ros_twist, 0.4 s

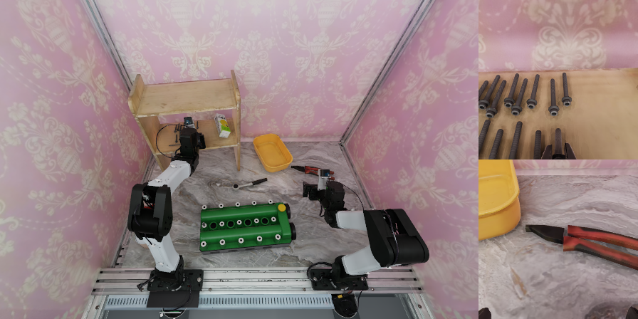R 380 -289 89, 90 3 -44, 2 -100 -2, 95. L 550 275 249, 95 13 -29, 14 -99 1, 9. Camera -122 66 885, 63 0 -77, 0 -100 0

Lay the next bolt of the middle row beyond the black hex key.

right_twist: {linear: {x: 0.000, y: 0.000, z: 0.000}, angular: {x: 0.00, y: 0.00, z: 0.00}}
right_gripper: {position: 0.095}
left_twist: {linear: {x: -0.001, y: -0.001, z: 0.002}, angular: {x: 0.00, y: -0.01, z: 0.00}}
left_gripper: {position: 0.000}
